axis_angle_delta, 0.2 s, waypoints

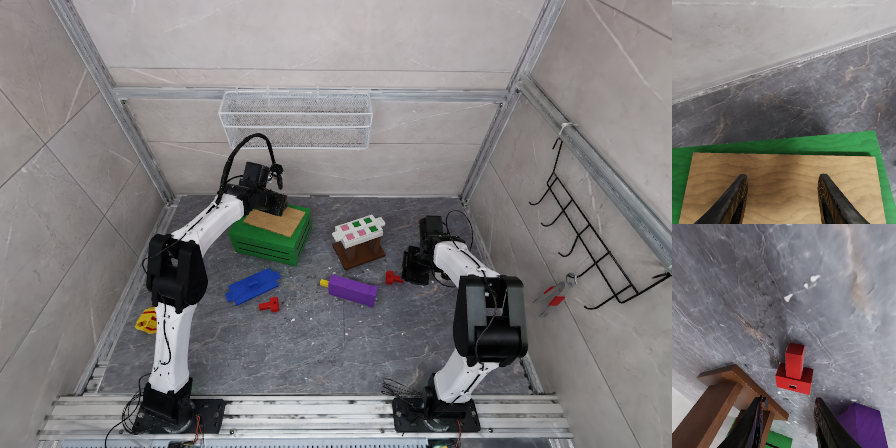R 363 -278 68, 31 20 -93, -95 17 -28, 34. L 576 122 145, 63 -24 -74, -36 -93 0, 50. Camera -138 -54 877, 65 -1 -76, -1 -100 1

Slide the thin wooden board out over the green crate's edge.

right position: 0.0 0.0 0.0; gripper: 3.4
left position: 0.7 -0.4 -0.5; rotation: -0.27 -0.95 -0.17 2.0; gripper: 5.0
